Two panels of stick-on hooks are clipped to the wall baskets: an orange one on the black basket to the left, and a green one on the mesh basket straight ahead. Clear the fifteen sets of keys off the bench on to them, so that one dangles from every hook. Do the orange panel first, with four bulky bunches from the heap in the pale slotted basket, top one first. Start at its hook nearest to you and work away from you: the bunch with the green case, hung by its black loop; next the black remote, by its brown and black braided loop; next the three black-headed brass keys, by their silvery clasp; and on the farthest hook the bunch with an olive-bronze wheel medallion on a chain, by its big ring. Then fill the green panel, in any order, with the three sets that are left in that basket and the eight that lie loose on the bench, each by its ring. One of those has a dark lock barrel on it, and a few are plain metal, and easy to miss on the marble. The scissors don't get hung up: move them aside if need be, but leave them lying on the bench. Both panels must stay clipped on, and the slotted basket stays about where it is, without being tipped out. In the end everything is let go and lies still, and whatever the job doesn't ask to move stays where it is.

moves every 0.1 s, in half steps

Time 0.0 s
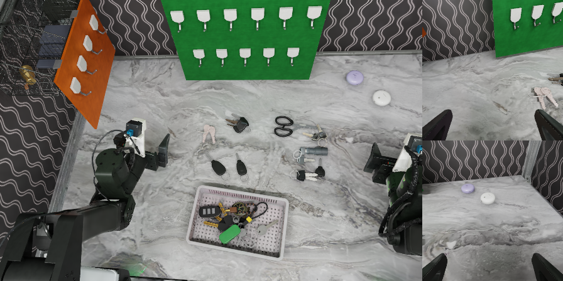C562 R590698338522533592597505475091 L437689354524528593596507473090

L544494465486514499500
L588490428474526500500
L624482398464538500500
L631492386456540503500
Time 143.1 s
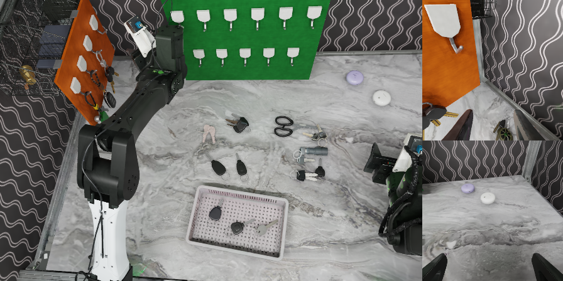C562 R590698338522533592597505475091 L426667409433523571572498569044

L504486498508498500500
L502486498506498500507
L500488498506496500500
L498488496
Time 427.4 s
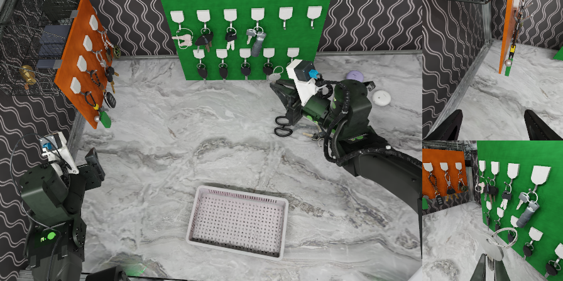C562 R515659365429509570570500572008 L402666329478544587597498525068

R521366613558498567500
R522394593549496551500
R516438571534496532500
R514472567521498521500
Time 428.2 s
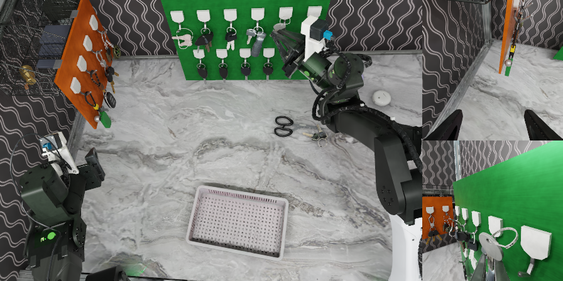C562 R517647393430471566568503573008 L402666329478544587597498525068

R509512519506502504500
R511508511506502504500
R512506507504504504500
R512504505504504504500
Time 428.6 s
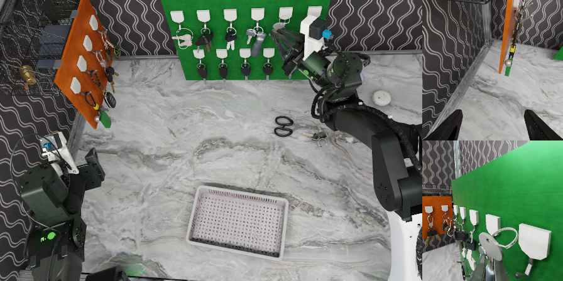C562 R517648394430470565567503574008 L402666329478544587597498525068

R510504505504504504500
R510504505504504504500
R510504505504504504500
R510504505504504504500
R510504505504504504500
R510504505504504504500
R510506505
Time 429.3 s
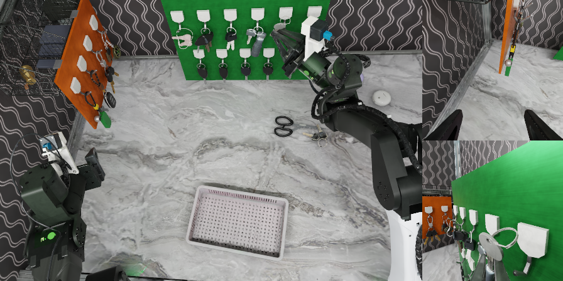C562 R518648394430469565568502574008 L402666329478544587597498525068

R506502504
R504498504
R504498504
R504498504
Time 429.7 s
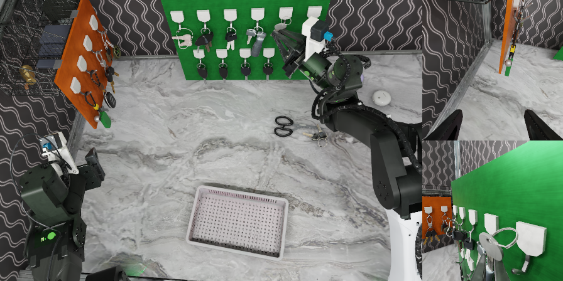C562 R518648394431468565568502574008 L402666329478544587597498525068

R504500504
R504500504
R504500504
R504500504
R504500504
R504500504
R502502504
hold
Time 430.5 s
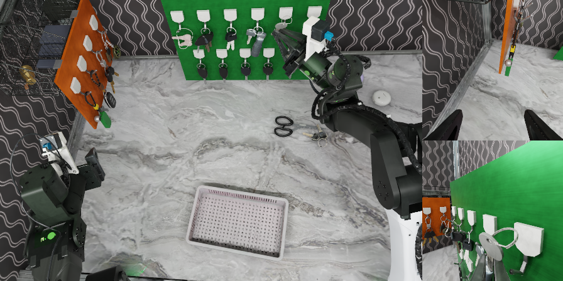C562 R518648394432468565568502573008 L402666329478544587597498525068

hold
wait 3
R500508502
R498514504
R500518506
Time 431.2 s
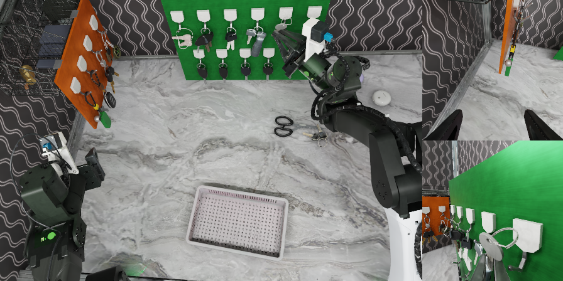C562 R519649395432468566569503573008 L402666329478544587597498525068

R500514504
R500510502
R500506502
R500508504
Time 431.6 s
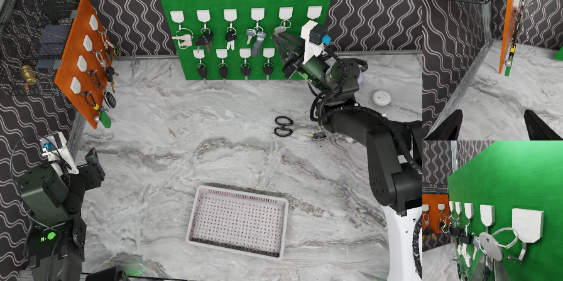C562 R518652396432468566569503573008 L402666329478544587597498525068

R500512504
R500508502
hold
R502496500
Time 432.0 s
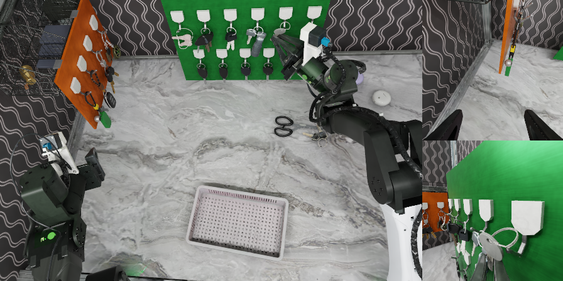C562 R518654396432468566569503573008 L402666329478544587597498525068

R502494500
R502496500
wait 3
R500506500
R500512500
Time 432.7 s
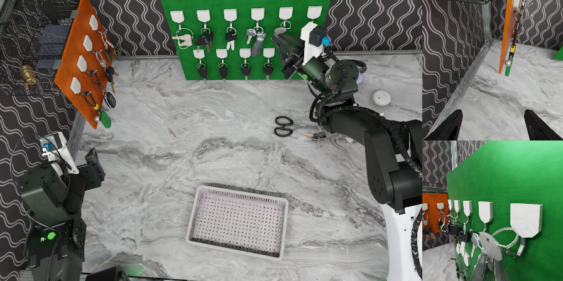C562 R519653396432468566569503572008 L402666329478544587597498525068

R498518500
R498518500
R500518502
R500518504
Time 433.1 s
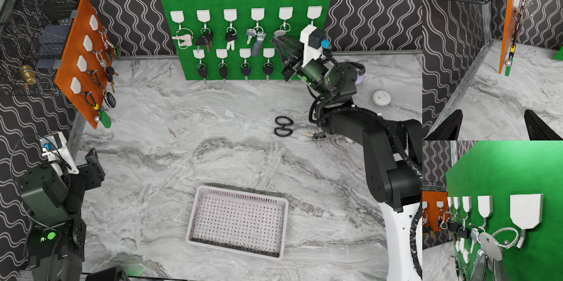C562 R519656397432468566569503572008 L402666329478544587597498525068

R500518504
R500512504
R498506500
hold
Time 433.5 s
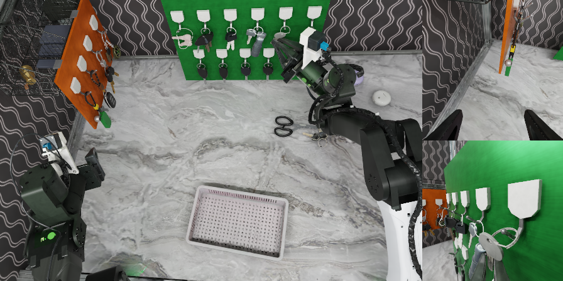C562 R519658397432468566569503572008 L402666329478544587597498525068

hold
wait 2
R498498500500498500516
R498498500500498500516
R498500498500498500510
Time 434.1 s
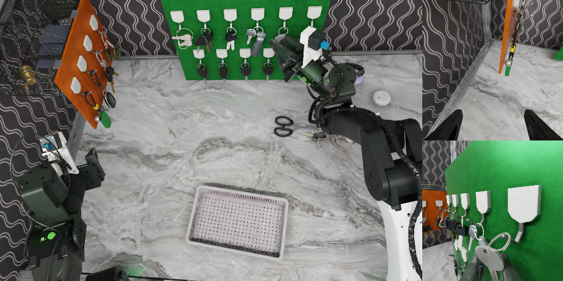C562 R519657397432467566569503572023 L402666329478544587597498525068

R498504498
R498506498
R498506498
R498506500
R498506498
R498506498
R498506498
R498506498
R498506498
R498506498
R498506498
R498506498
R500506500
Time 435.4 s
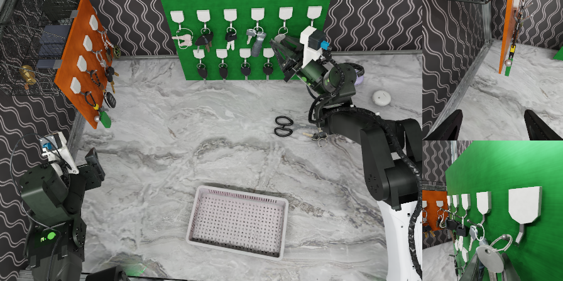C562 R519657397432467565569503573023 L402666329478544587597498525068

R500506500
R500506500
R500506500
R500506500
R500506500
R500506500
R500506500
R500504500
R500504500
hold
R500504500
hold
R500504500
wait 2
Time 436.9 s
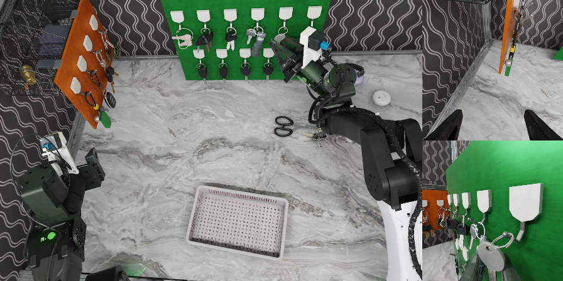C562 R519658397432467565568503573023 L402666329478544587597498525068

R512494475
R523484448
R534474430496504496500
R537426422502506498500
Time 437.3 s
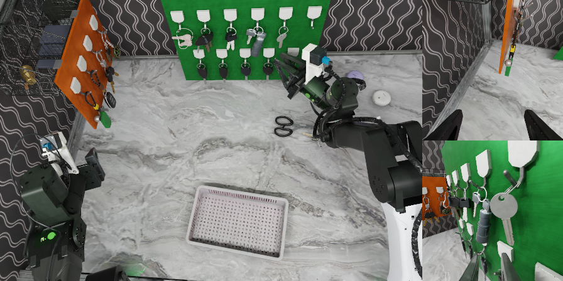C562 R522669391431478569569510572023 L402666329478544587597498525068

R540406427496512492500
R540424441483518487500
R543474457461526478500
R546518471446530471500
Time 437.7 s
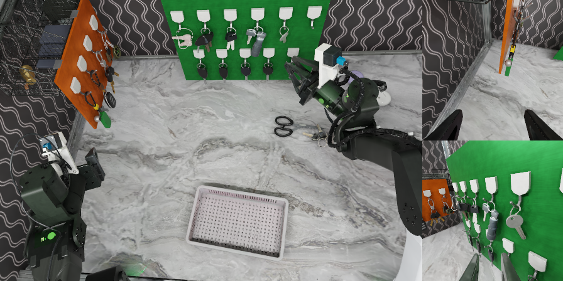C562 R527661380435490575574514566023 L402666329478544587597498525068

R549552475434532464500
R551572475427530458500
R552582469425528455505
R552582463425524451505
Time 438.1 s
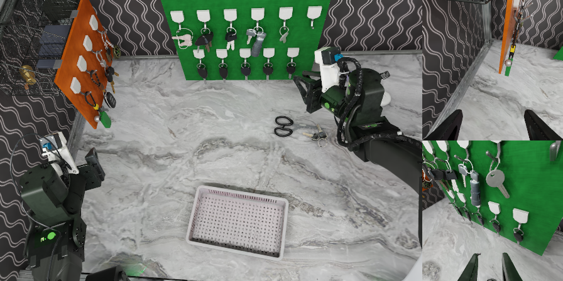C562 R533670377445523580584520551025 L402666329478544587597498525068

R552572461429518448521
R549562455431512446519
R549560447431506446524
R547570443428502444515
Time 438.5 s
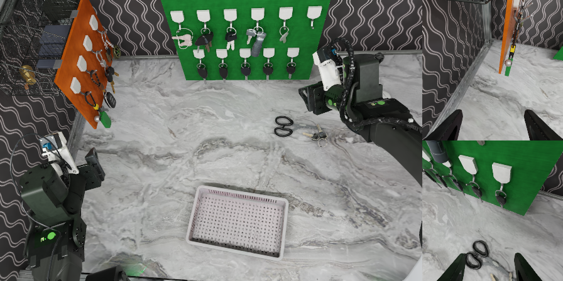C562 R540680374462560571592514537052 L402666329478544587597498525068

R548594439422498445508
R548612431416496443500
R544606427421492447500
R539590425427490452500
